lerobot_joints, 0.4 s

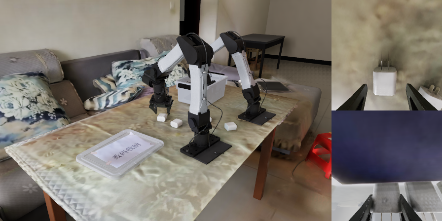R joints 1 117 80 -77 3 -6, 271 -234 36, -41 -6 -91, 13 -99 0, 41. L joints -5 94 55 -42 16 54, 301 159 45, 14 -28 -95, -87 -50 2, 65. Camera -533 988 553, 64 -66 -39, -71 -70 0
{"right_j1.pos": 0.6, "right_j2.pos": 116.8, "right_j3.pos": 79.8, "right_j4.pos": -77.3, "right_j5.pos": 2.7, "right_j6.pos": -6.1, "right_grip.pos": 45, "left_j1.pos": -5.0, "left_j2.pos": 93.8, "left_j3.pos": 55.2, "left_j4.pos": -41.8, "left_j5.pos": 15.6, "left_j6.pos": 53.6, "left_grip.pos": 70}

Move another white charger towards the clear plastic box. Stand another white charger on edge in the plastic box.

{"right_j1.pos": 0.2, "right_j2.pos": 117.0, "right_j3.pos": 79.3, "right_j4.pos": -76.7, "right_j5.pos": 3.1, "right_j6.pos": -6.4, "right_grip.pos": 33, "left_j1.pos": -5.0, "left_j2.pos": 91.5, "left_j3.pos": 57.0, "left_j4.pos": -42.5, "left_j5.pos": 15.6, "left_j6.pos": 53.6, "left_grip.pos": 71}
